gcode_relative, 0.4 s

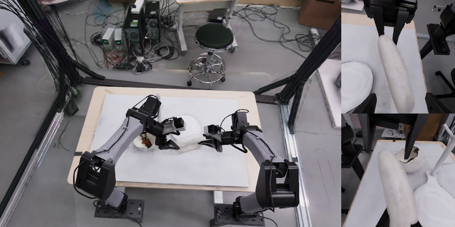R 273 -81 189, 3 93 -38, 100 -2 5, 20. L 254 21 220, -12 -77 -62, -99 3 15, 69. Camera -104 34 1022, 52 2 -85, 5 -100 0

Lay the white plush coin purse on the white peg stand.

T1 G91 G1 X0.0 Y0.0 Z0.0 A0.0 B0.0 C0.0 S13.1
T2 G91 G1 X2.8 Y-11.2 Z-9.6 A0.0 B0.0 C0.0 S69.9
